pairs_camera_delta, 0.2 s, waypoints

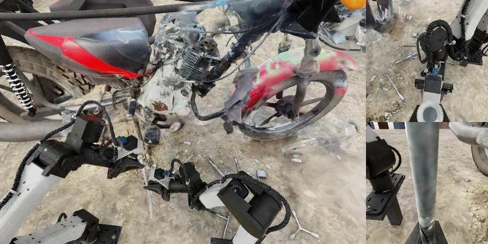R -139 246 742, -99 6 14, 5 -76 64, 11. L -134 130 602, 81 29 51, 11 77 -62, 15. Camera 1040, 3 -65 -76

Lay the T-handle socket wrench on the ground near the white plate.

R: position x=-2 y=+0 z=+2 rotation rx=+0.1 ry=+0.2 rz=-0.4 grip=-11 | L: position x=+1 y=-1 z=+0 rotation rx=+0.2 ry=+0.5 rz=-0.1 grip=-15
